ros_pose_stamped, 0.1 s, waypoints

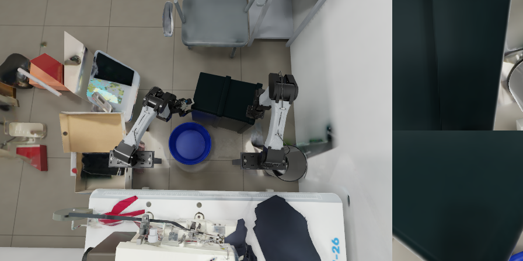R -357 -46 391, -29 79 -54, 94 35 0, 58. L -288 347 440, 2 8 -100, 24 97 8, 0. Camera 18 -6 1705, -16 0 -99, -2 100 0
right_pose: {position: {x: -0.3568, y: -0.0464, z: 0.3908}, orientation: {x: -0.502, y: -0.720, z: -0.274, w: 0.394}}
right_gripper: {position: 0.0575}
left_pose: {position: {x: -0.2879, y: 0.3473, z: 0.4401}, orientation: {x: 0.119, y: 0.992, z: 0.039, w: 0.003}}
left_gripper: {position: 0.0000}

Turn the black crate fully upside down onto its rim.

right_pose: {position: {x: -0.3525, y: -0.0421, z: 0.3713}, orientation: {x: -0.496, y: -0.730, z: -0.270, w: 0.384}}
right_gripper: {position: 0.0573}
left_pose: {position: {x: -0.2792, y: 0.3488, z: 0.4268}, orientation: {x: 0.117, y: 0.992, z: 0.036, w: 0.015}}
